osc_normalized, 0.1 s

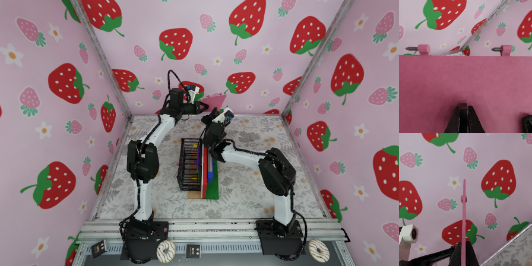R 470 -24 329, 96 -23 16, -6 -73 -68, 3. L 528 21 297, 44 -85 -28, -61 -51 60, 8. Camera -117 65 878, 62 -1 -78, -1 -100 0

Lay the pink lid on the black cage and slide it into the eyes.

[0.000, 0.000, 0.000, 0.000, 0.000, 0.000, 1.00, 0.004, 0.009, 0.000, 0.001, -0.003, 0.007, 1.00]
